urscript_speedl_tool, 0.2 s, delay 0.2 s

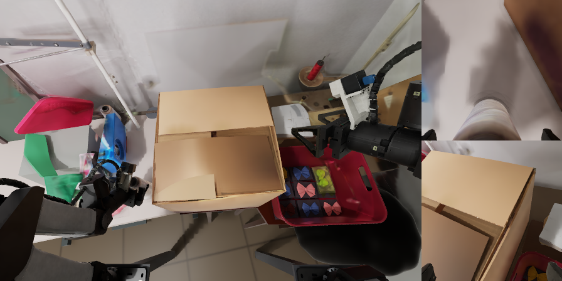R 223 362 223, -52 58 62, 83 21 51, 93. L -279 704 179, 20 75 64, 95 0 -31, 85. Camera 850, 0 89 45, 100 0 0

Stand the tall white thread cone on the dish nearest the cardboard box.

speedl(in_tool([0.000, 0.000, 0.000, 0.00, 0.00, 0.00]), a=5) # right
rq_move(1) # right
speedl(in_tool([0.000, 0.000, 0.000, 0.00, 0.00, 0.00]), a=5) # left
rq_move(33) # left
